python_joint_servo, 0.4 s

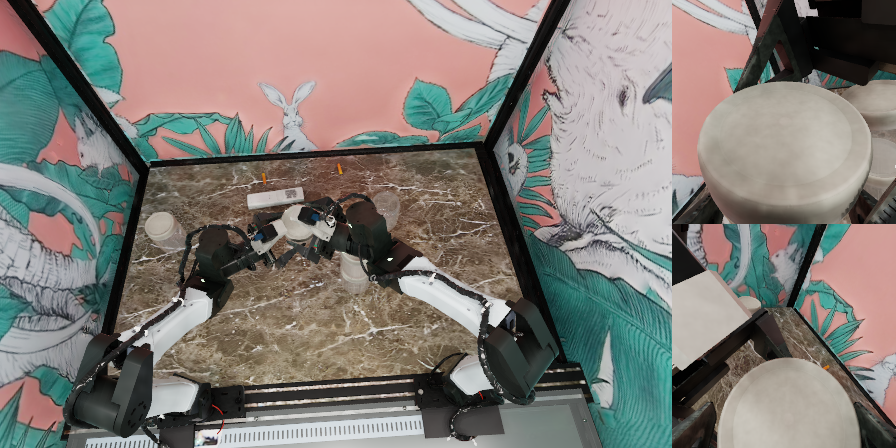R joints 41 85 62 8 -18 -22, 328 40 279, 50 83 -26, 86 -43 27, 90. L joints -25 81 38 34 38 24, 339 63 234, 51 -86 -11, -83 -45 -31, 82. Camera -82 -28 992, 49 -1 -87, -6 -100 -2
right.servo_j([0.713, 1.478, 1.077, 0.135, -0.308, -0.384])
right.gripper.move(0.090)
left.servo_j([-0.434, 1.406, 0.667, 0.594, 0.664, 0.416])
left.gripper.move(0.082)

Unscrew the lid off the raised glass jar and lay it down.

right.servo_j([0.696, 1.485, 1.095, 0.104, -0.354, -0.401])
right.gripper.move(0.065)
left.servo_j([-0.416, 1.411, 0.687, 0.559, 0.716, 0.436])
left.gripper.move(0.066)
